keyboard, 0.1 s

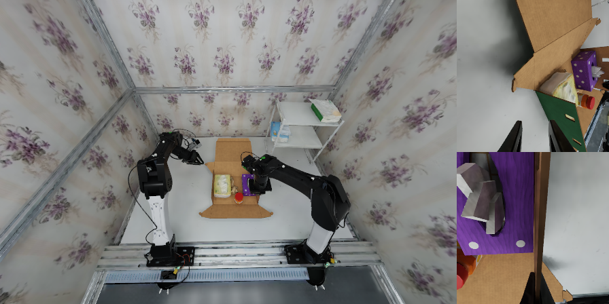R 160 708 313, 7 100 -6, 100 -7 0, 3. L -160 687 492, 69 72 -1, 67 -65 -36, 28. Camera 788, 0 77 64, 100 -1 0

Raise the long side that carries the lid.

R> x3 L> a1 f3 w1
